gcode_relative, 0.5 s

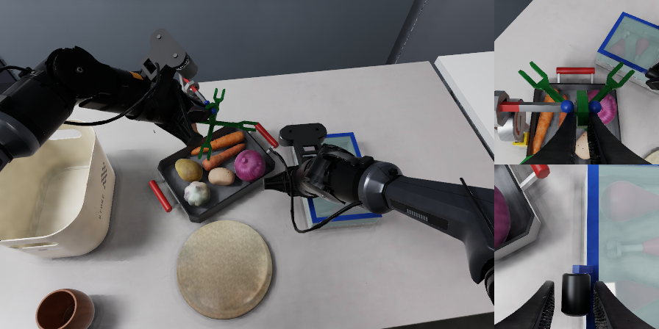R 360 -182 75, 46 -3 -89, -4 -100 1, 29. L 433 -3 227, 34 -64 -69, -89 -46 -1, 8. Camera 60 -30 639, 53 -7 -85, -14 -99 0

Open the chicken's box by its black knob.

T1 G91 G1 X-0.4 Y-1.9 Z-0.8 A-0.2 B0.3 C-0.5 S8.5
T2 G91 G1 X0.0 Y0.0 Z0.0 A0.0 B0.0 C0.0 S0.0
